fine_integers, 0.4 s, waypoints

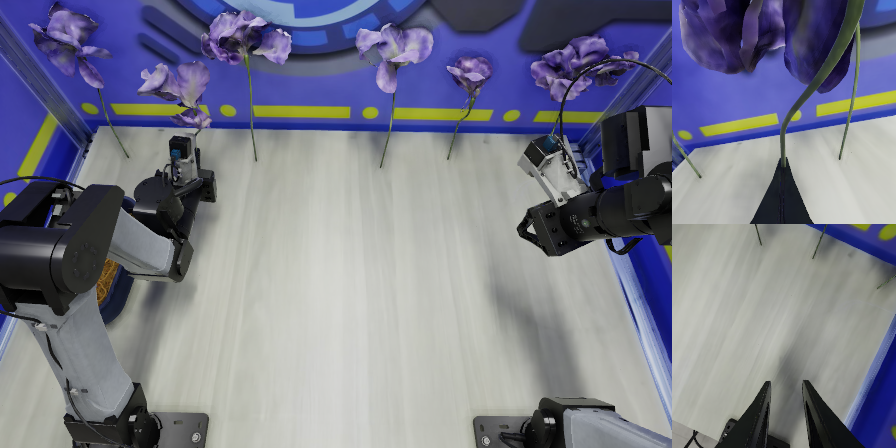R 275 -283 197, 38 17 -91, 42 -91 0, 33. L 488 286 100, 100 -3 -7, -4 -99 -17, 0. Camera -11 5 702, 50 1 -87, 1 -100 0
27512,-28289,19673,-29186,-6361,-6341,3303,48803,28592,9956,-22170,2160,-20781,0

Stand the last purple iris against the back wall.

27498,-28303,19650,-29191,-6358,-6331,3408,52636,32050,8903,-21808,322,-20548,0
